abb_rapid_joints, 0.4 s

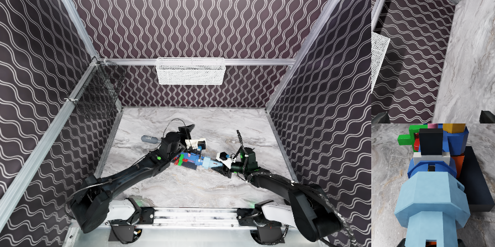R joints 17 73 20 14 -48 -31, 232 -103 100, 27 86 -42, 95 -31 -1, 38. L joints -43 76 48 14 -3 58, 323 11 259, 74 -62 -25, -49 -24 -84, 82. Camera -104 45 890, 62 1 -79, 1 -100 0
T_ROB_R: MoveAbsJ [16.6,73.0,19.5,14.2,-48.1,-30.7], vmax, fine, tool0;
T_ROB_R: g_MoveTo 37.9;
T_ROB_L: MoveAbsJ [-43.0,76.3,47.8,14.3,-2.6,58.3], vmax, fine, tool0;
T_ROB_L: g_MoveTo 81.7;

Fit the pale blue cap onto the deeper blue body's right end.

T_ROB_R: MoveAbsJ [16.4,72.0,18.6,15.1,-48.1,-31.2], vmax, fine, tool0;
T_ROB_R: g_MoveTo 0.0;
T_ROB_L: g_MoveTo 82.4;
